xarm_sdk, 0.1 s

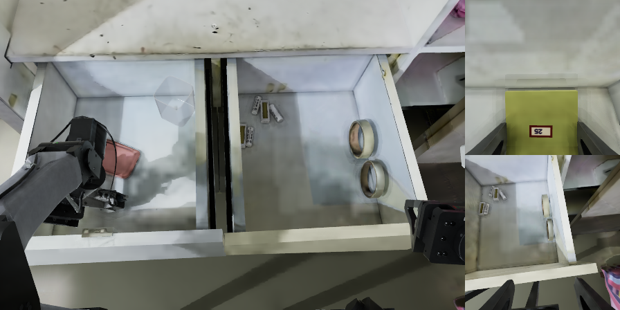R 168 -292 292, 65 -7 -76, -8 -100 2, 65. L 256 352 61, -2 64 -77, -100 -2 1, 72. Camera 53 1 728, 42 -3 -91, -2 -100 2
right.set_servo_cartesian([168.5, -291.7, 291.9, 178.7, -40.5, -3.7])
right.set_gripper_position(602)
left.set_servo_cartesian([255.9, 352.2, 60.8, 179.4, 39.6, -89.0])
left.set_gripper_position(663)

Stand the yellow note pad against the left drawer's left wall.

right.set_servo_cartesian([168.5, -291.7, 292.1, 178.6, -40.5, -3.6])
right.set_gripper_position(609)
left.set_servo_cartesian([259.1, 356.4, 52.0, 180.7, 39.6, -88.8])
left.set_gripper_position(638)
